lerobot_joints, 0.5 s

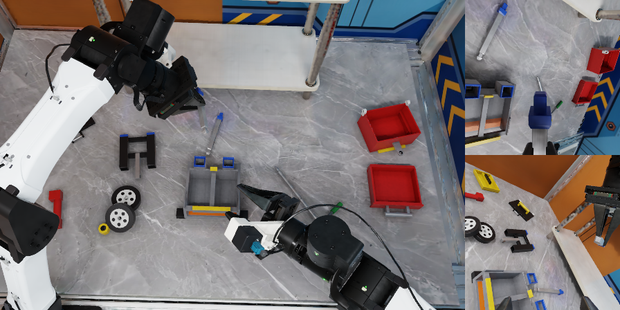R joints 51 40 24 5 -3 -41, 189 -60 224, 58 79 -19, 69 -35 64, 52. L joints -29 114 122 -70 24 -55, 378 20 240, 18 -55 -81, 29 -76 58, 10. Camera -43 -40 890, 43 -1 -90, 2 -100 2
{"right_j1.pos": 50.5, "right_j2.pos": 39.5, "right_j3.pos": 24.0, "right_j4.pos": 5.2, "right_j5.pos": -3.4, "right_j6.pos": -40.9, "right_grip.pos": 55, "left_j1.pos": -28.6, "left_j2.pos": 114.4, "left_j3.pos": 121.9, "left_j4.pos": -70.0, "left_j5.pos": 23.5, "left_j6.pos": -54.9, "left_grip.pos": 10}

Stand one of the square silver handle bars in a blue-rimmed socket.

{"right_j1.pos": 55.8, "right_j2.pos": 45.7, "right_j3.pos": 25.1, "right_j4.pos": 21.2, "right_j5.pos": 10.9, "right_j6.pos": -44.6, "right_grip.pos": 56, "left_j1.pos": -28.9, "left_j2.pos": 100.4, "left_j3.pos": 99.9, "left_j4.pos": -57.3, "left_j5.pos": 40.3, "left_j6.pos": -67.4, "left_grip.pos": 0}
